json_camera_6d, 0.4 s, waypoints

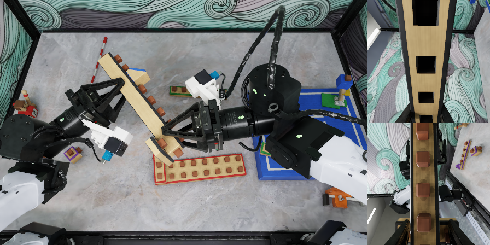R -22 21 469, -98 17 10, 15 36 92, 51. L -126 -70 517, 78 -62 8, 17 34 93, 31. Camera 717, 0 -45 -89
{"right": {"position": [-0.022, 0.021, 0.469], "rotation": [-0.121, -0.918, 0.379, 0.155, 0.359, 0.920], "gripper": 0.051}, "left": {"position": [-0.126, -0.070, 0.517], "rotation": [0.600, 0.710, -0.369, 0.169, 0.338, 0.926], "gripper": 0.031}}

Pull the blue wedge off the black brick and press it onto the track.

{"right": {"position": [0.025, 0.011, 0.469], "rotation": [-0.130, -0.953, 0.275, 0.169, 0.252, 0.953], "gripper": 0.052}, "left": {"position": [-0.118, -0.067, 0.522], "rotation": [0.566, 0.697, -0.440, 0.193, 0.406, 0.893], "gripper": 0.018}}
